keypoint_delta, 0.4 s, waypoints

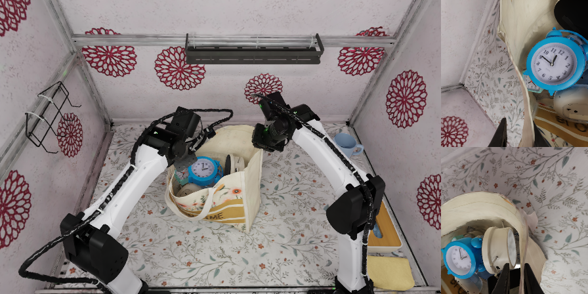R 133 669 563, -24 89 38, 94 32 -15, 15. L -119 634 500, -5 83 56, 54 49 -68, 23. Camera 891, 0 77 64, 100 0 0

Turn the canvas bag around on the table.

R505473497505502497477492506 L500482500485490514511512483
